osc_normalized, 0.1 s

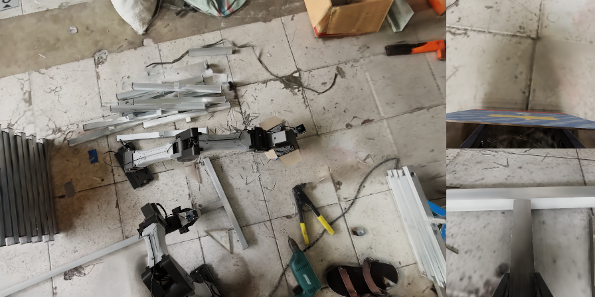R 120 -18 32, 81 -15 -57, -18 -98 0, 25. L 603 37 64, 67 -10 -74, -17 -99 -2, 67. Camera 229 -34 1169, 11 16 -98, 84 -54 0

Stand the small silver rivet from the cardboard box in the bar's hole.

[0.000, 0.000, 0.000, 0.000, 0.000, 0.000, 1.00, -0.011, 0.001, 0.006, 0.000, 0.000, 0.000, -0.47]
